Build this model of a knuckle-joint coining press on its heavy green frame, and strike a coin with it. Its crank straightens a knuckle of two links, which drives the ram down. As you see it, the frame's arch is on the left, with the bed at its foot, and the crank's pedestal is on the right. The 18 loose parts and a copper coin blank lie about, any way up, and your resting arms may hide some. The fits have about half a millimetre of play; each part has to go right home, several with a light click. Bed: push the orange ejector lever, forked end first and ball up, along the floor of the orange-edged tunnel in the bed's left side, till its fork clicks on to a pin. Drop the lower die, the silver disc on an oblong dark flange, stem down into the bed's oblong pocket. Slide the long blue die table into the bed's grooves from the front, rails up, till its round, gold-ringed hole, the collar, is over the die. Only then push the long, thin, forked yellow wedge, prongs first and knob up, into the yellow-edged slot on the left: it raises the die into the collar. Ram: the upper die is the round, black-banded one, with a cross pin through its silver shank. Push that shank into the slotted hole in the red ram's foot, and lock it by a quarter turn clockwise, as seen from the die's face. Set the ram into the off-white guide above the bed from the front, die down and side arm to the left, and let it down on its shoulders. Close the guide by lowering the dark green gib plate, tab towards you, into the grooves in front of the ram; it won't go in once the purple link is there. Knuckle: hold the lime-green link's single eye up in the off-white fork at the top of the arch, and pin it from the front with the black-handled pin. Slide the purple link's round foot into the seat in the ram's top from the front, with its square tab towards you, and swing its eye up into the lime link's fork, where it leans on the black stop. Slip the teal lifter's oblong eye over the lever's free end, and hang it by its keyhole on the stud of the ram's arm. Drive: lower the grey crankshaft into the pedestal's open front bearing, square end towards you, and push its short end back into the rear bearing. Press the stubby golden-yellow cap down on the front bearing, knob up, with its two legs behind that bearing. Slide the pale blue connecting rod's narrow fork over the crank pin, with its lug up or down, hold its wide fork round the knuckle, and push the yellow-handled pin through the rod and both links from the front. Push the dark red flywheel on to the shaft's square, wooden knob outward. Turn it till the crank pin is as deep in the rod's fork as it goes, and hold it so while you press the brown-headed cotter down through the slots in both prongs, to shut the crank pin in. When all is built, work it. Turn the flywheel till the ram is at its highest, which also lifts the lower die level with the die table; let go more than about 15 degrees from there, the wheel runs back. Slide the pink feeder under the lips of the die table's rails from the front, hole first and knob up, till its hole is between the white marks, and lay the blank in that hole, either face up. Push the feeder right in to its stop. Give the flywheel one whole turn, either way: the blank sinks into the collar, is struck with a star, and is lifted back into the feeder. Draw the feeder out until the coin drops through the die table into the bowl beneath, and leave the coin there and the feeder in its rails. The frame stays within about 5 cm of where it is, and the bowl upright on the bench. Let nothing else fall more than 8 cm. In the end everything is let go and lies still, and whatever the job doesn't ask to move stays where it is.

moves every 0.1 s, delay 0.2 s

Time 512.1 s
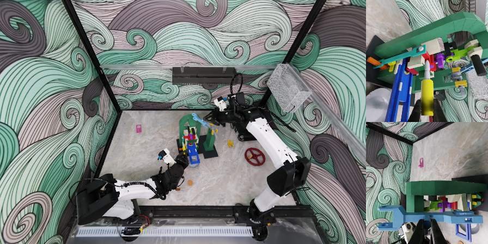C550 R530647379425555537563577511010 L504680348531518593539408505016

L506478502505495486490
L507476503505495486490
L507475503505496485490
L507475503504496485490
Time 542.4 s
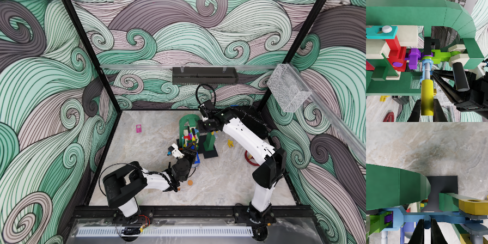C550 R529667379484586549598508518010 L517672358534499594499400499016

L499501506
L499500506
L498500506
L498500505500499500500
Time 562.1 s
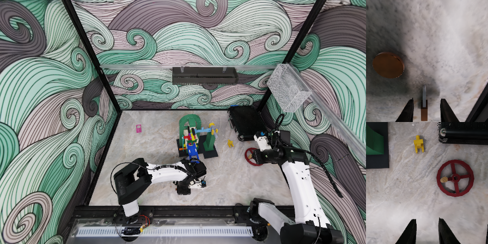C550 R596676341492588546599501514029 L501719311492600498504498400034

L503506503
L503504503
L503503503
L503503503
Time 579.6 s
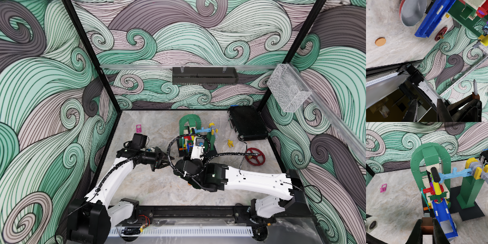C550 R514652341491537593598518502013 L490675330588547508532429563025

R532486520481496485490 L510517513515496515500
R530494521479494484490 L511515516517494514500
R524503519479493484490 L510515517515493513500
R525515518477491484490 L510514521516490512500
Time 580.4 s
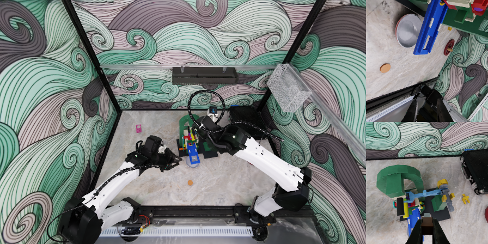C550 R534640360501562578600501497013 L499680334575561524549423541025

R518523510478489493490 L512506528515485506500
R514521517479489495490 L513502530516483505500
R506519522480487496490 L513498532517481503500
R501517520482487498490 L512497529516482502500
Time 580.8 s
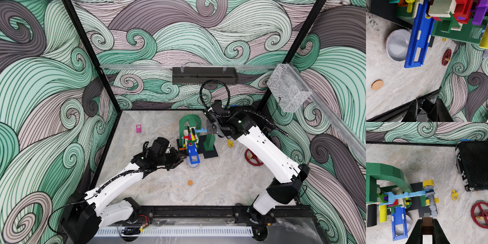C550 R543643367503575566600494502013 L504680339569561538551421534025

R499522523484488499490 L514492530517480500500
R495525522485487500490 L517489531519478499500
R493520515488489500490 L513490526516481498500
R494523509491491500490 L517484525517480496500
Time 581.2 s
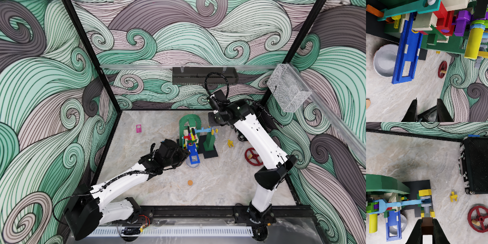C550 R544647378499582557599494510013 L510680344562557554550418529025

R494526501492493500490 L521477526519478493500
R495521498494494501490 L531474523521476491500
R496513499496496502490 L537470520522476489500
R497505499498497503490 L525470519519478489500
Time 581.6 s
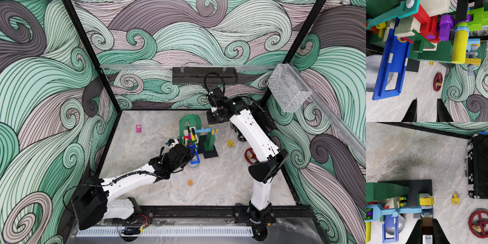C550 R543653382499586551599493515013 L519679347555549568547415523025

R497502498499497503490 L524469517518477488500
R497502497498497503490 L525471514517477487500
R498502497498497502490 L525476511515479488500
R499500497499498502490 L527481507514478488500
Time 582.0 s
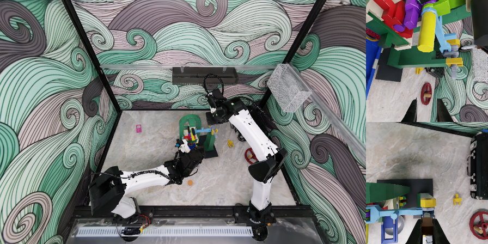C550 R542654382497586551598494516013 L530673351546534582539409515025

R499499497 L526481508514475486500
R500499497 L526482508514472485500
R500497498 L521486506513471484500
R500497499 L511490507512469484500
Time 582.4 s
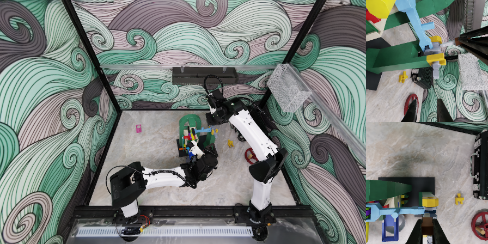C550 R542655382495587549598495518013 L543670352536520591530405509025

L504493507510469484500
L499498506509469484500
L496503505507470485500
L492508506506472486500
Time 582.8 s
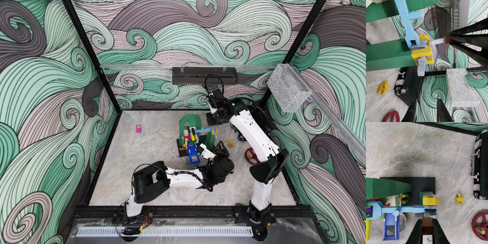C550 R542654381495587550598496518013 L551667355514507599517402504025

L490510506504475488500
L489511503503480491500
L489510503502485493500
L490510503501488495500
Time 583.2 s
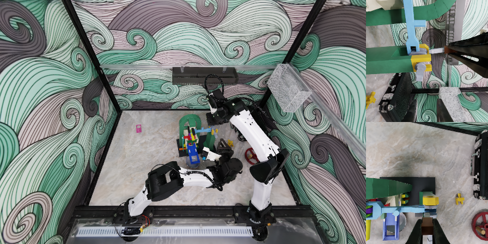C550 R542654381495587550598496518013 L552668358494501600505400502025

L491511504501490496500
L492513507501491497500
L491516508501491499500
L493515506500492500500
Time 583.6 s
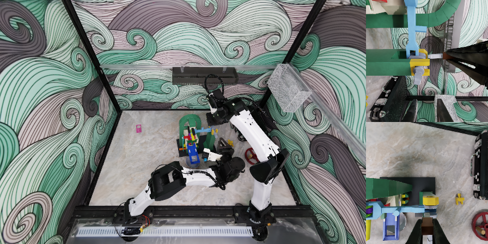C550 R542654381494586550598496518013 L551667359488500599500400500025

L494513502500494500500
L495510500500495500500
L495511499500495500500
L495511499500495500500
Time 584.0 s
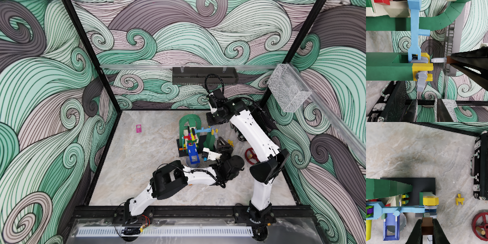C550 R542654381494586550598496518013 L550668361486500599499400500025

L495511499500495500500
R501502500 L496510499500496500500
L497507499
R501502500 L498503499
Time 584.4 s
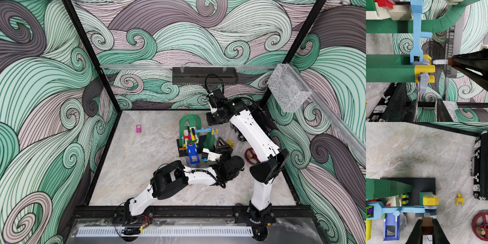C550 R542654381494586550598496518013 L549670361483500599500400500025

hold
hold
hold
hold
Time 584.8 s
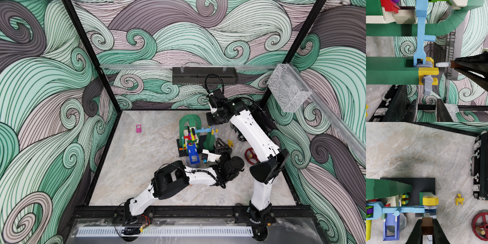C550 R542654381494586550598496518013 L549670361481500598499400500025

hold
L500501504498501508500
L499501508497500514500
L498501512496500520500
L498501514496500523500
L499500512496501519500
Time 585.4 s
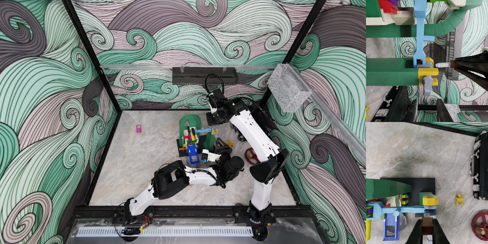C550 R542654381495586550598496518013 L548671361480500598505400501025

L501499511497502513500
L502498510498502508500
L502497508499502506500
L502497508499502505500
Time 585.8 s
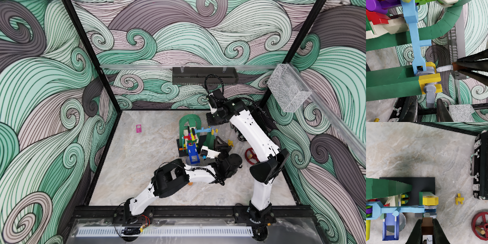C550 R542654381495587550598495518013 L547671364480500598518402504025

L502498508499502504500
L502498508500502503500
L502498508
L503498506
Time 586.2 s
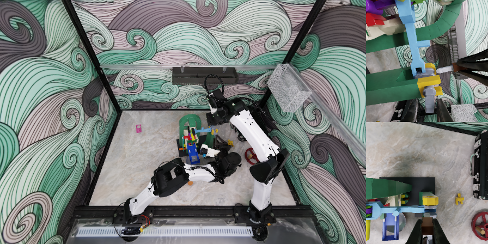C550 R542654381495587550598495518013 L546671366480500598520402504025

L503499504
L503498503
L503498503
L503498503
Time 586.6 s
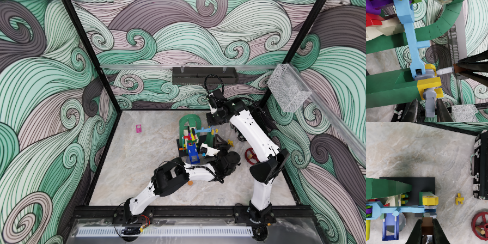C550 R542654381495587550598495518013 L546671367480500598521402504025

L502498503
L501499502
hold
hold
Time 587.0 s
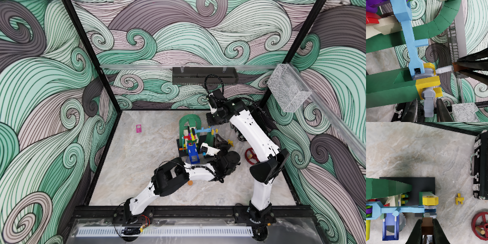C550 R542654381495587550598495518013 L547671367481500598522403504025

hold
hold
L500500500500500499475
L500500500500500499475
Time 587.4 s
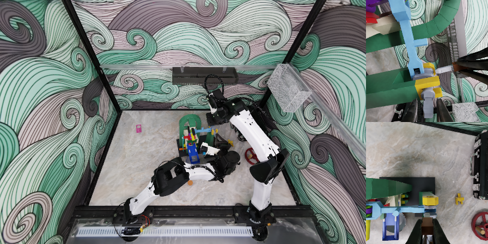C550 R542654381495587550598495518013 L547671367481500598523403504025

L500500500500499500490
L500500500500500500490
L500500500500500500490
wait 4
L500501500498500507507
L500501500497500514500
L500501500496500521500
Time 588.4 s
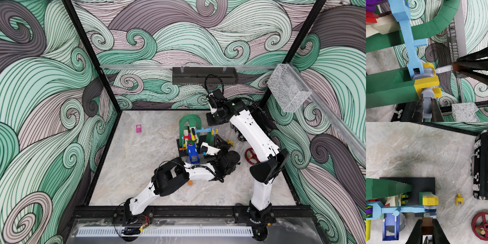C550 R542654381495587550598495518013 L547671368481500598522403504011

L500501500495500526500
L501501498494500528500
L502501497494500529500
L502501497494500530500
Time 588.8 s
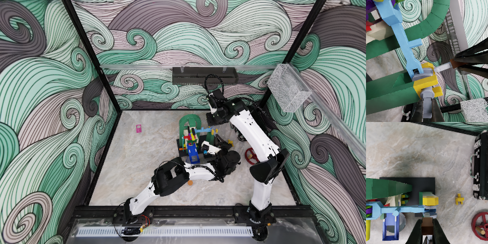C550 R542654381495587550598495518013 L547671368481500598540408507011

L502501497494501530500
L502501497494501530500
L502501497494501530500
L502501497494501530500
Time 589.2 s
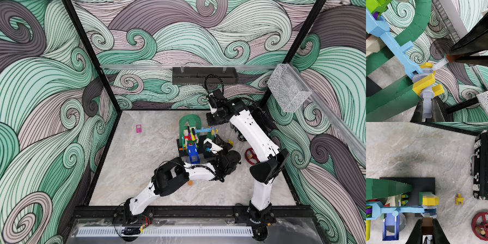C550 R542654381495587550598495518013 L547671368481500598561421512011

L502501497494501531500
L502501497494501531500
L502501497494501531500
L502501497494501530500
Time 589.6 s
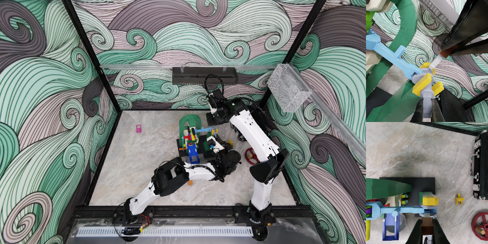C550 R542654381495587550598495518013 L547671368481500598578440515011

L502501497494501530500
L502501497494501530500
L502501497494501531500
L502501497494501531500
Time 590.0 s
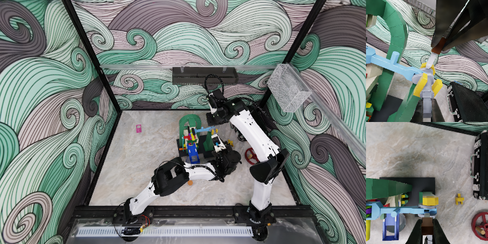C550 R542654381495587550598495518013 L546670368481500598591462518011

L502501496494501531500
L502501496496501523500
L502501497497501515500
L501501497498501509500
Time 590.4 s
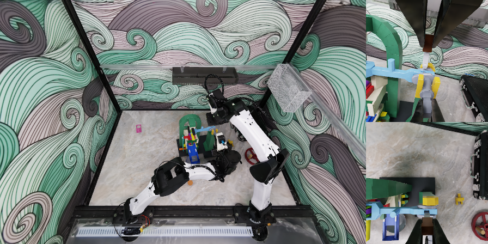C550 R542654381495587550598495518013 L546670368481500598597487519011

L501501497499501505500
L502501497499501504500
L502501497499501503500
L501501497
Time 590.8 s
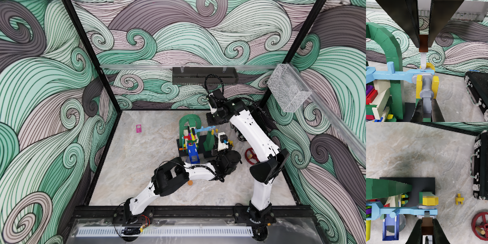C550 R542654381495587550598495518013 L546670368481500598598493519011

L500501498
hold
hold
hold
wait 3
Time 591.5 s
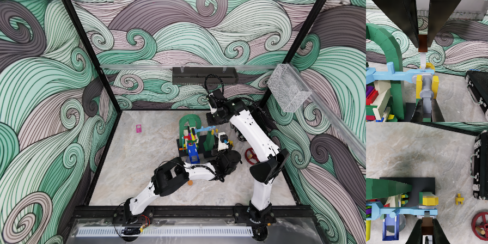C550 R542654381495587550598495518013 L546670367481500598598494519011

hold
hold
R501503500
R501506500501499500490
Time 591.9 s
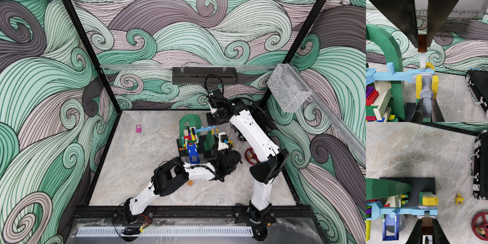C550 R542654381495587550598495518013 L546670367481500598598495519011

R501505499
R501497499503499501490
R501491499503499502490
R501490499503500501490
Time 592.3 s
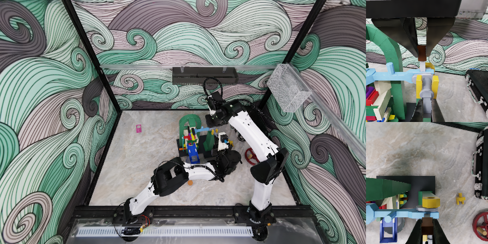C550 R542659381496587549598495518013 L546670367482500598598495518011

R501491499
R501491499
R501491499
R501492499
R501494500
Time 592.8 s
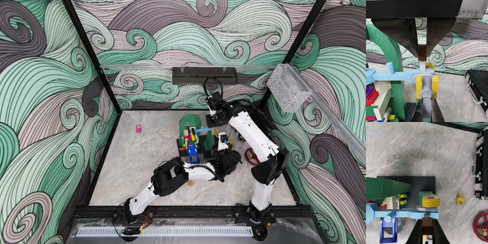C550 R542658381495587549598495518013 L546670367482500598598495518011

R501498500
R500502501
R499504501
R499504501
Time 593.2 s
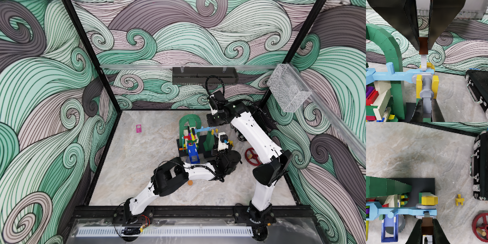C550 R543655381494585552598496518013 L546670367482500598598494518011

R499503501
R499503501
R500503501
R500503502
R499503501
R499503501
R499504501
R500505501499499500490
R499505501
R499506501
R499508501
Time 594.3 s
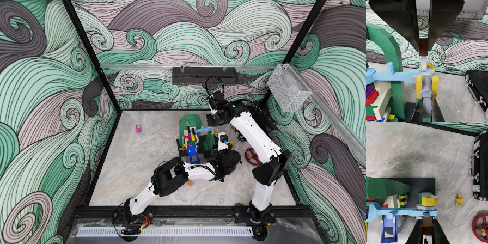C550 R542656381495586551598495518013 L546670367482500598598494518011

R499509500498499501490
R500508499
R500506499
R500506500
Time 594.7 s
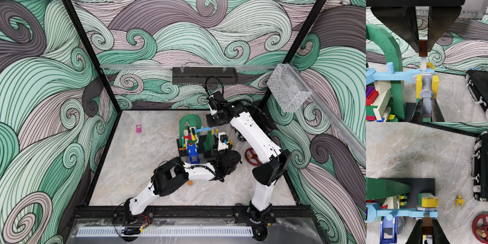C550 R542657381495586551598495519013 L546670367482500598598494518011

R500505500
R500505500
R500503500
hold
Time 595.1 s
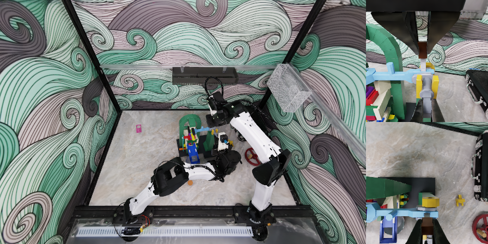C550 R542658381494586550598495519013 L546670367482500598598494518011

hold
hold
R500498499
R500498499
